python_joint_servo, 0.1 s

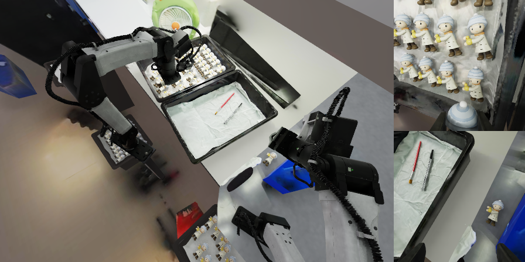R joints 19 57 62 -59 -6 20, 237 -207 226, 51 30 -81, 10 -95 -29, 70. L joints -12 87 73 -66 -18 16, 302 301 154, 22 27 -94, -40 -85 -34, 30. Camera -84 -90 721, 38 24 -90, 54 -84 0
right.servo_j([0.338, 1.002, 1.078, -1.027, -0.113, 0.354])
right.gripper.move(0.070)
left.servo_j([-0.201, 1.514, 1.271, -1.153, -0.310, 0.283])
left.gripper.move(0.030)

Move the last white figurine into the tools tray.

left.servo_j([-0.070, 1.570, 1.357, -1.146, -0.292, 0.372])
left.gripper.move(0.015)
